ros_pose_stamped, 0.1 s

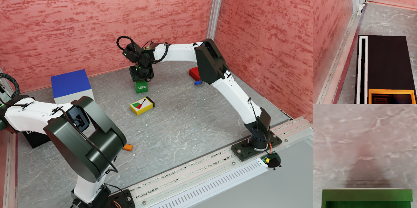R 528 -28 76, 61 -8 -79, -13 -99 -1, 58. L 333 479 224, 84 17 -52, 20 -98 0, 40. Camera -322 261 701, 68 -30 -67, -41 -91 -1
right_pose: {position: {x: 0.5284, y: -0.0285, z: 0.0762}, orientation: {x: 0.943, y: -0.064, z: 0.325, w: 0.019}}
right_gripper: {position: 0.0581}
left_pose: {position: {x: 0.3330, y: 0.4794, z: 0.2239}, orientation: {x: -0.866, y: -0.086, z: -0.490, w: 0.050}}
left_gripper: {position: 0.0402}

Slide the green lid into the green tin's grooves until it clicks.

right_pose: {position: {x: 0.5275, y: -0.0543, z: 0.0823}, orientation: {x: 0.945, y: -0.015, z: 0.328, w: -0.002}}
right_gripper: {position: 0.0539}
left_pose: {position: {x: 0.3329, y: 0.4793, z: 0.2240}, orientation: {x: -0.866, y: -0.086, z: -0.490, w: 0.050}}
left_gripper: {position: 0.0407}
